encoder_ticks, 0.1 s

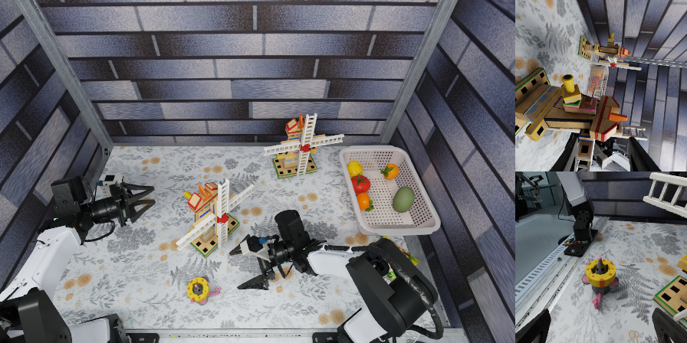R joints 34 88 31 20 -69 -33, 165 -6 116, -28 93 -22, 96 28 -5, 91. L joints 16 72 48 -16 68 -57, 325 235 229, 53 -81 -24, 19 -16 97, 45. Camera -120 -59 874, 64 0 -77, 0 -100 0
2432,3052,2401,2275,1267,1671,91,2230,2867,2598,1871,2822,1401,45

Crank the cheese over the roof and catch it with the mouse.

2432,3040,2403,2275,1260,1669,91,2230,2867,2598,1869,2822,1401,45
